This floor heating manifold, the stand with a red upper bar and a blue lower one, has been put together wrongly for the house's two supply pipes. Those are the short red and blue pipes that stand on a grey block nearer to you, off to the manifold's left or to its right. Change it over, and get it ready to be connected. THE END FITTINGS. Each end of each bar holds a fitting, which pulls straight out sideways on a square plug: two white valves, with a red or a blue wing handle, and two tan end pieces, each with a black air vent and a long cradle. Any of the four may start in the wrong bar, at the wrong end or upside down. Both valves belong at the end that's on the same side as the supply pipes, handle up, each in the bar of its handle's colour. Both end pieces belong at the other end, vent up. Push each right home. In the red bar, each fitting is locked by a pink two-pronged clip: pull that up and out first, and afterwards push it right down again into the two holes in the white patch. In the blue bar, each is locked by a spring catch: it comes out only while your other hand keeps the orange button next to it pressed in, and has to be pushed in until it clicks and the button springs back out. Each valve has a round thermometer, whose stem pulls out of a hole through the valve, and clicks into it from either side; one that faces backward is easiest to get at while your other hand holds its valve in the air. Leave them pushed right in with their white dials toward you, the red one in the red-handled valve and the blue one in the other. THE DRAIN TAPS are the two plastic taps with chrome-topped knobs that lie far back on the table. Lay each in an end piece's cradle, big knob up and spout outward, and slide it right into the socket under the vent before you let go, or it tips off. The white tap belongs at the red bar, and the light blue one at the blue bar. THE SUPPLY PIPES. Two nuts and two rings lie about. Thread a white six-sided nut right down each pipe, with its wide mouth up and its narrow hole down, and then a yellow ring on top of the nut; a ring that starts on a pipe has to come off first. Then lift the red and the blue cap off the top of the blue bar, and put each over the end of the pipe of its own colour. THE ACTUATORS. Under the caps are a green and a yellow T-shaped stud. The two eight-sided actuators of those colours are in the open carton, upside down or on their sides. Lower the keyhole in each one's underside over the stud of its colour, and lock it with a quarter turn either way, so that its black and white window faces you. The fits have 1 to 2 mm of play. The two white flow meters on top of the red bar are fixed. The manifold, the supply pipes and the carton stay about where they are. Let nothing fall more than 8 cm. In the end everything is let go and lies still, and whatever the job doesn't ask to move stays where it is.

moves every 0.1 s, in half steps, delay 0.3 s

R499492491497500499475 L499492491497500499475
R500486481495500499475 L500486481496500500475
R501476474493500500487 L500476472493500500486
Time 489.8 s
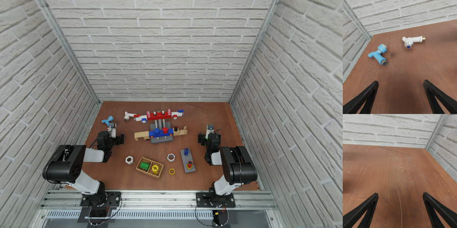C550 R560705381513542590599491491089 L403706384493546589598517499088

R502470468493500500500 L499472468493500500500
R501474467490500499500 L500476465491500501500
R500478465490500499500 L500480465488500500500
R501476467490500499500 L500480465488500500500
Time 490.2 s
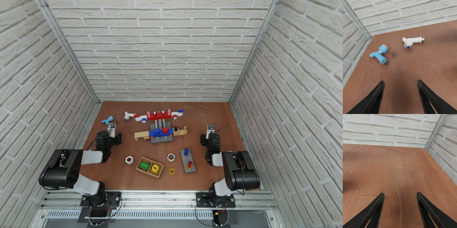C550 R560701379513543590599491491064 L403702382493546589598518499064

R500470469493500500500 L501474467491500501500
R500466472493500500500 L501468471493500500500
R499460475 L501462474
R496454479 L501458478
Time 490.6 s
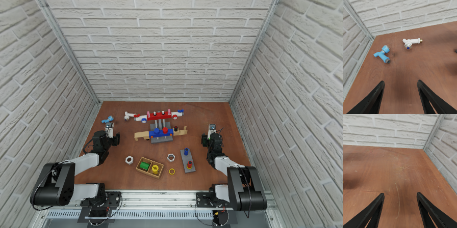C550 R561697374513545588599490491064 L403697377493548587598518498064

R493446481500498500500 L503456477497502499500
R492446479500496500500 L506456475
R492446479501494502500 L508456474499506498500
R487448478501490502500 L512456474498508497500
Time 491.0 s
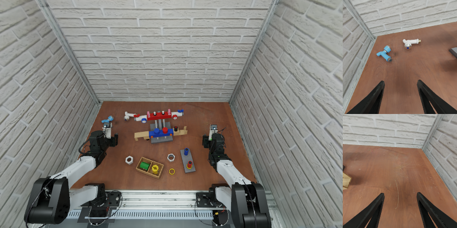C550 R560691370512547588599490492064 L403691373493549587598518498064

R481448476501486502500 L515456475500512496500
R476450475504482502500 L524458474500516496500
R473448474504478502500 L526458473501520495500
R467450473505476504500 L529458471501522495500
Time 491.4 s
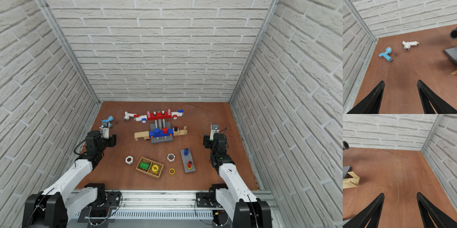C550 R559685366509546588599491494064 L404685369495549587598517496064

R465448472505472504500 L531458470503524493500
R462450472506470506500 L532458469503526493500
R461454470508466505500 L537460468504530491500
R455456469509464506500 L539462467504532491500
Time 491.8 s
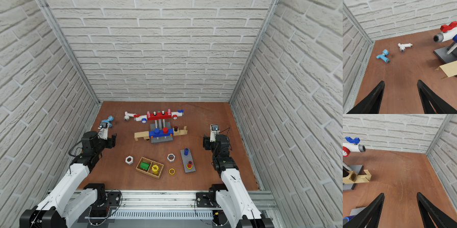C550 R555679361499545589600493505064 L408680365504548588598514488064

R453456468509462506500 L543462467505534490500
R452456471510462505500 L546464468506536491500
R453456472510462505500 L548466467508536490500
R455458471512462504500 L546466468508536490500
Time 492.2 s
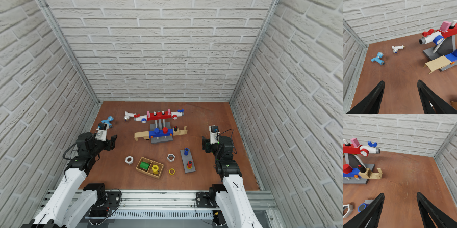C550 R550676357484543589598496519064 L412675360517546587597510476064

R455462471510462505500 L546466468508536490500
R455460469512464504500 L546468468509538492500
R455460469513464506500 L546466468509538492500
R455460469513464506500 L543470467509536492500
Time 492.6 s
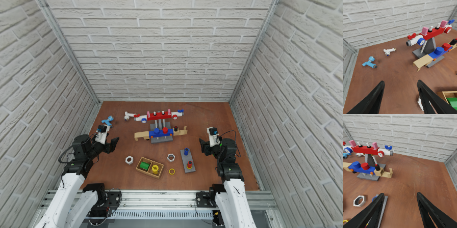C550 R544673353469540586594499534064 L418672355532542585592506462064

R457462468513464506500 L545468466511536491500
R457464468512462504500 L545468466511536491500
R457464468512462504500 L543470467511536491500
R457464468512464504500 L542472465510536489500
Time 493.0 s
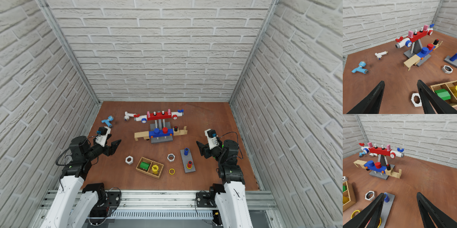C550 R539671349455536582588501548064 L423670351546539580586504449064

R456464466513464506500 L541472463510536489500
R459466467513464506500 L543472462510536489500
R460464466513464506500 L542474461508536490500
R463466466512466504500 L538476463509534492500
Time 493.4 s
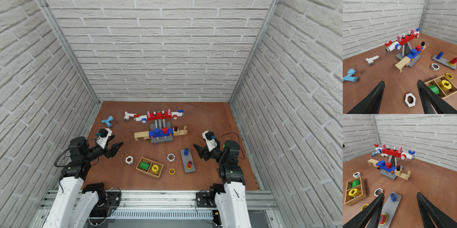C550 R534669345442533574579502561064 L428668348559534573577501437064

R464468468512468504500 L537476464509532492500
R477474481508480502500 L522480478507520496500
R491480494505492501500 L510486489506508499500
R496482498 L504488495
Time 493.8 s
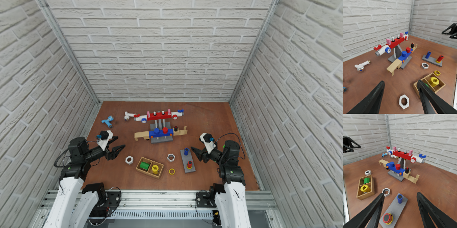C550 R529667341431529566569501572064 L433667343570530565568500426064

R499480498 L504488495
R496480498 L502488496
R496480498 L502488496
R496480498 L502488496
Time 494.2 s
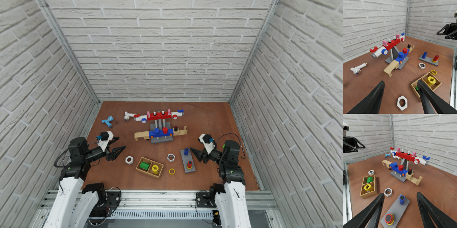C550 R528667340429529564567501574064 L434666343572530563566500425064

R499480498 L504488495
R499484498 L504488495
R496490498 L502490496
R496496498 L502492499
L502494499
L502494499
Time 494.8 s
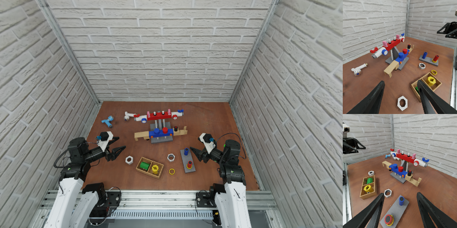C550 R528665340429527565567499574064 L434666342572529563566501425064

hold
hold
hold
hold
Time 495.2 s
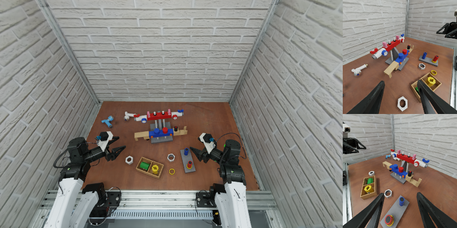C550 R528665340428527564567499574064 L434665342572528563565502424064

hold
R491522505488502488500
R481542511478504478500
R469578521459508459500
R468606531446518442500
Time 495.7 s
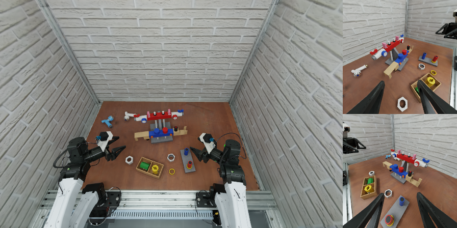C550 R527665340428528564566500575064 L434664342573528563565502424064

R461622533440524429500
R460624534442530423500
R457620526448532422500
R456614520454532425500
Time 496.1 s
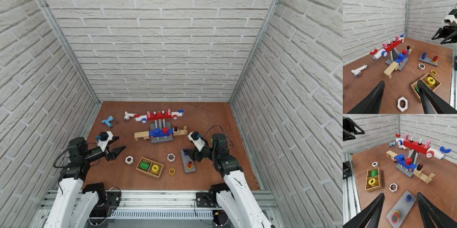C550 R515677341433558547561505579064 L434664342573528563565502424064

R467608508463528436500
R479600501471526445500
R489578493480516463500
R487558489486506476500
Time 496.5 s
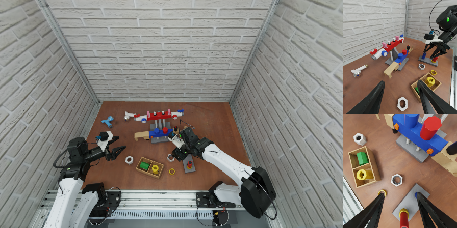C550 R502697342464590526565505575064 L434665342573528563565502424064

R496528493493504488500
R502510499499504494500
R507504500501504495500
R508504502501504495500
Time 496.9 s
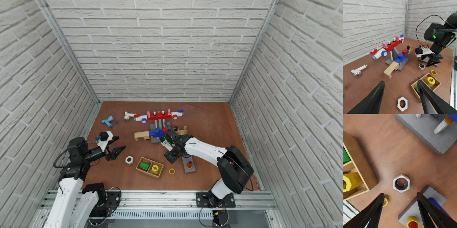C550 R498708341478596516568504573064 L434665342573528563565502424064

R508504502501502495500
R507504500501502495500
R509504499501502495500
R507504500
R506504499
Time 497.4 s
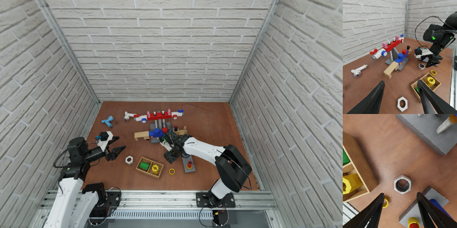C550 R498708341478596516569504572064 L434665342573528563565502424064

R504502500
hold
hold
hold
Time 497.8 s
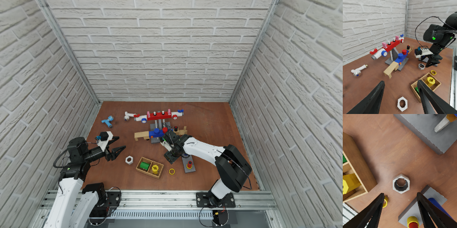C550 R499708341480597517569502572064 L434665342573528563565502424064

hold
R496516505502500499500
R491530512502500496500
R486540515505500497500
R482542520507500500500
R484536519507500503500
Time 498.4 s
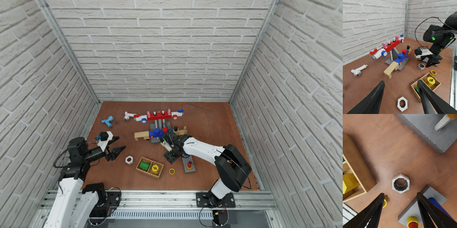C550 R499710341482597516569501572064 L434665342573528563565502424064

R488536514505500504500
R498528504501500502500
R506520494499500498500
R506512494
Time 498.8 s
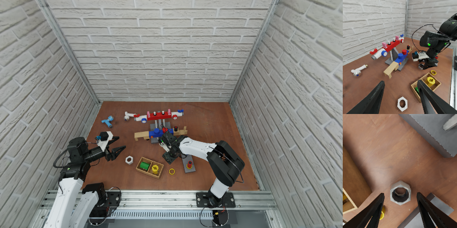C550 R496716344483597518569499572064 L434665342573528563565502424064

R506510494
R506510494
R506510494
R506510494
R506510494
R505508497
R502504499
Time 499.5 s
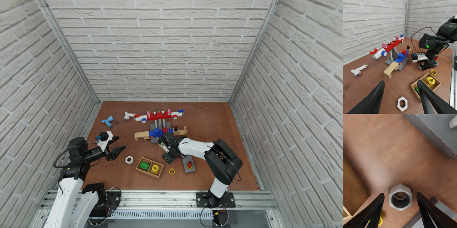C550 R496717343483597517569499572064 L434665342573528563565502424064

hold
hold
hold
hold
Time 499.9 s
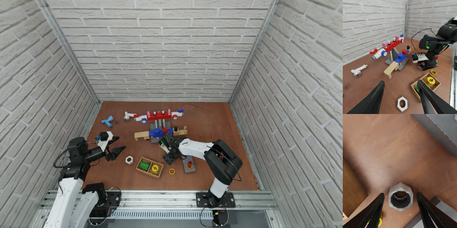C550 R497718343483597517569499572064 L434665342573528563565502424064

R500500500500500500460
R500500500500500500460
R500500500500500500460
R500500500500500500460
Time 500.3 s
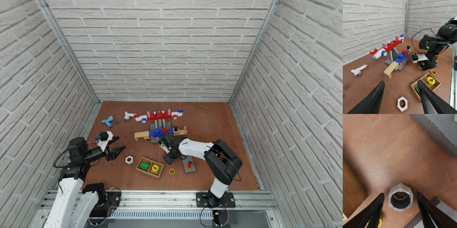C550 R497718343483597517569499572045 L434665342573528563565502424064

R500500500500500500460
R500500500500500500460
hold
hold
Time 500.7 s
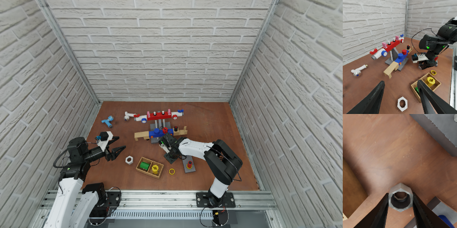C550 R497718343483597517569499572042 L434665342573528563565502424064

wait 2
R504482495497500499490
R508464493496500498490
R523434491495524496490
R534402491495546496490
R553368498503580501490
R573352500508602502490
R606372506509612499490
R629396513507616496490
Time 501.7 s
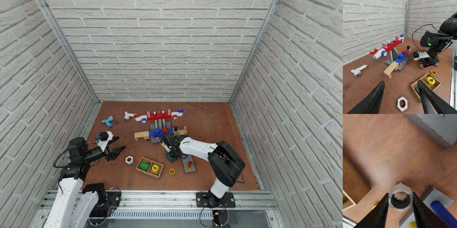C550 R500709342488598518580499560042 L434665342573528563565502424064

R625454525499602494490
R607494534493584497490
R560520529496548500490
R522534522499518503490
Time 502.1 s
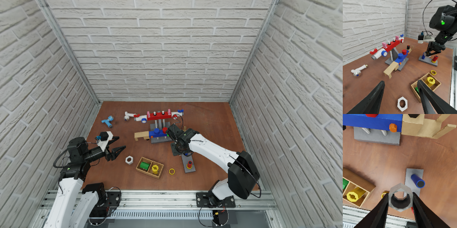C550 R514693345499597526599499511042 L434665342573528563565502424064

R503528510
R498514508
R495498510
R497496507
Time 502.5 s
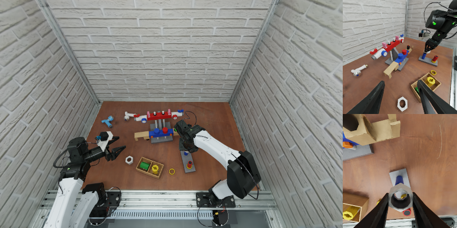C550 R522697348504597523600498491042 L434665342573528563565502424064

R498496504
hold
hold
R500504504
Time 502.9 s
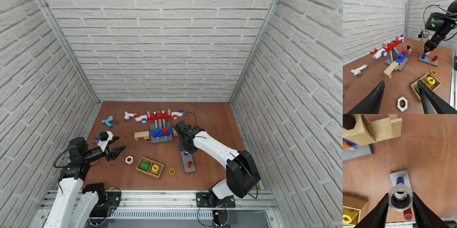C550 R521697349503597525600499491042 L434665342573528563565502424064

R500508507
R500508507
R500508504
R503506501
R506506499
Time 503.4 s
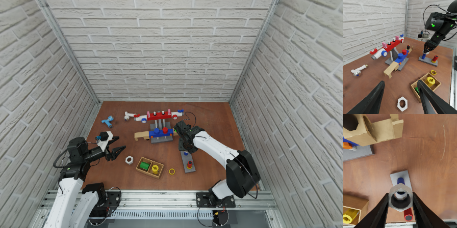C550 R521698350502597525600500492042 L434665342573528563565502424064

R505506497
R505506497
R503504498
R504502500
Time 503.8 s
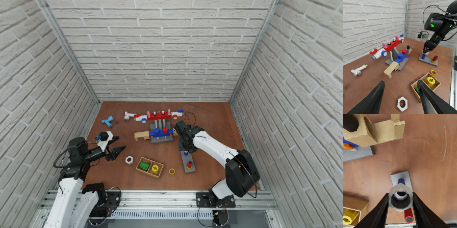C550 R521698350502597525600500492042 L434665342573528563565502424064

R503502498
R503502498
hold
hold
hold
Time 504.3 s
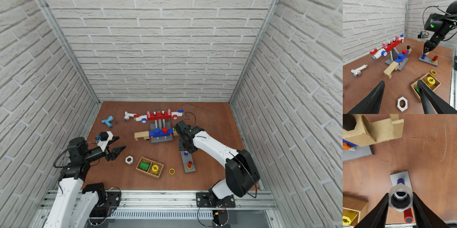C550 R521698350502597525600500492042 L434665342573528563565502424064

hold
R501502502
R501508502
R499510503
R498510504
R498512504
R500516500
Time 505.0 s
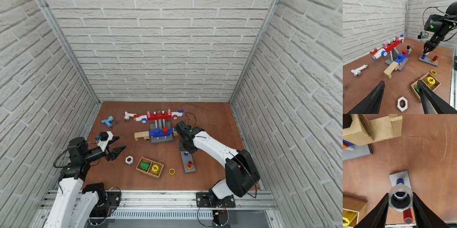C550 R522699350503597524600499492042 L434665342573528563565502424064

R500514500
R500508500
hold
hold
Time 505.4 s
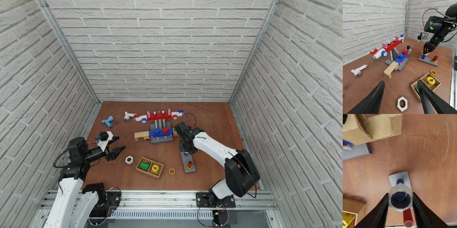C550 R522701350502597525600500492042 L434665342573528563565502424064

hold
R498516504
R495528508
R493540511503500501490
R491544512505500504490
R491544512507500503490
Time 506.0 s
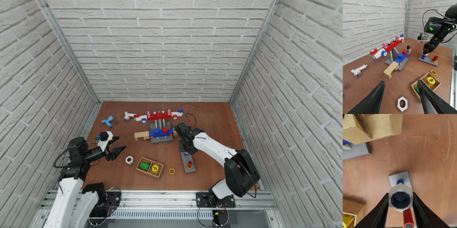C550 R522703350502597525600500492042 L434665342573528563565502424064

R490542515507500503490
R495536508503500501490
R500532500499500498490
R500518500
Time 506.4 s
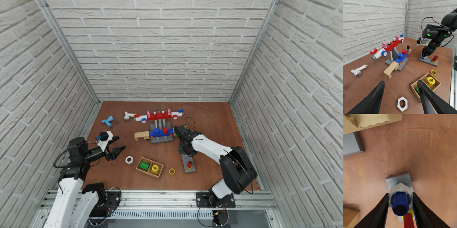C550 R521711350502597525600500492042 L434665342573528563565502424064

R498508501
hold
hold
hold
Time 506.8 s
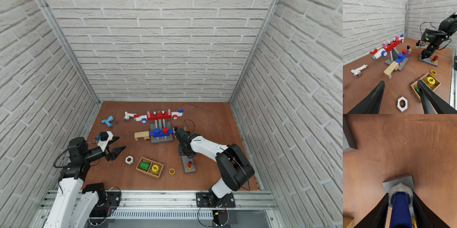C550 R522714350503597524600499492042 L434665342573528563565502424064

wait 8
R501502502500500500518
R501502502500500500518
R501502502500500500517
hold
R502494499
R501494497
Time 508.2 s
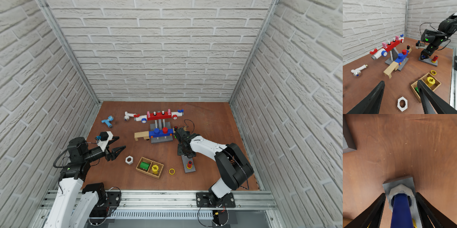C550 R521715350503597524600499492059 L434665342573528563565502424064

R502494496
R502494499
R506474487499500498500
R507452477496500498500
R510428466492502495500
R510414463492502495500
R524416436479524496500
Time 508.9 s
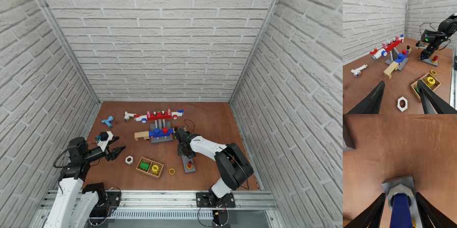C550 R522714348504597523600498492059 L434665342573528563565502424064

R544426403463544497500
R540474389457568503500
R526516384457582510500
R503536416469564514500
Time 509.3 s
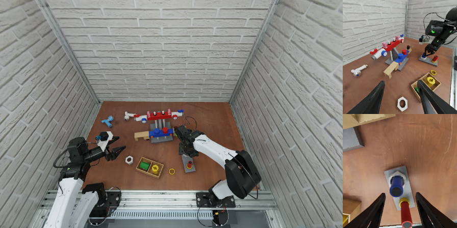C550 R525701343505598518599497486059 L434665342573528563565502424064

R488538449482544516500
R481518481492524514500
R482504497499514510500
R486498499500508507500
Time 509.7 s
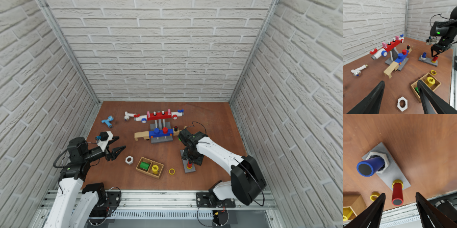C550 R528704329505600500590496458059 L434665342573528563565502424064

R489498497499506505500
R492498495
R493498497
R495498496
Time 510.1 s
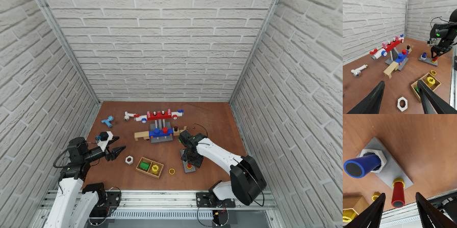C550 R527705329501600500588499453059 L434665342573528563565502424064

R498498497
hold
hold
hold
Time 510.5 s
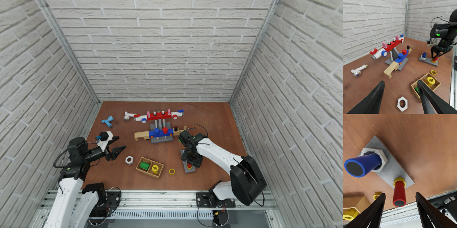C550 R526705329500600499588500452059 L434665342573528563565502424064

hold
R498502501500486500495
R497504499500474500495
R494516501501468502500
R493528504499464503500
R492542507501474502500
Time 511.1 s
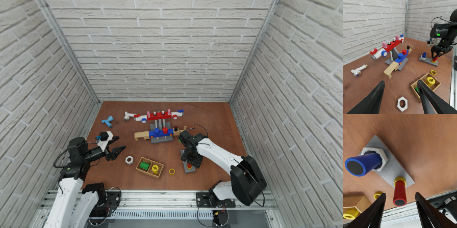C550 R526705329499600499589500454055 L434665342573528563565502424064

R492550510502486503500
R495552510503494501500
R494548509
R498532504499498498500
